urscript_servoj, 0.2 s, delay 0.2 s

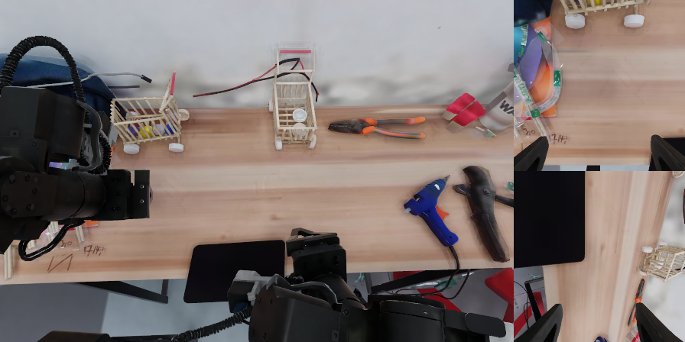R joints 75 53 34 -49 36 -29, 143 -73 102, 64 13 -76, 75 9 65, 68. L joints -5 63 47 -53 -2 -5, 241 214 115, 37 0 -93, 1 -100 1, 94. Camera 57 4 545, 46 -3 -89, -3 -100 2
servoj([1.3131, 0.9334, 0.5857, -0.8592, 0.6262, -0.5115]) # right
rq_move(72) # right
servoj([-0.0882, 1.0974, 0.8222, -0.9177, -0.0282, -0.0935]) # left
rq_move(0) # left

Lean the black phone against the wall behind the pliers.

servoj([1.6546, 1.2584, 0.6907, -1.0629, 0.9054, 0.0972]) # right
rq_move(84) # right
servoj([-0.0791, 1.0887, 0.8407, -0.8621, -0.0429, -0.0770]) # left
